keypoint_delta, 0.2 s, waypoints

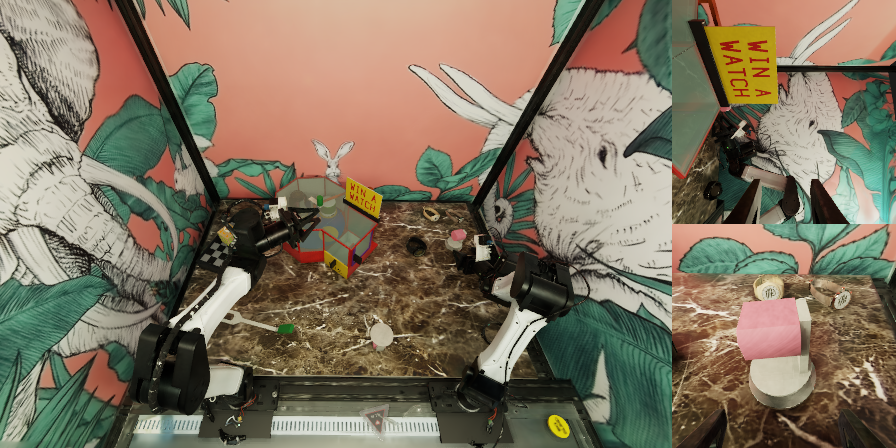R 489 840 580, -21 33 92, 98 7 20, 73. L -51 549 490, 84 0 54, 0 -100 0, 32. Camera 874, 1 76 65, 100 -1 0

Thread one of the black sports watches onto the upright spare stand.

R472466481494515493508524491 L500500500500496500500505500
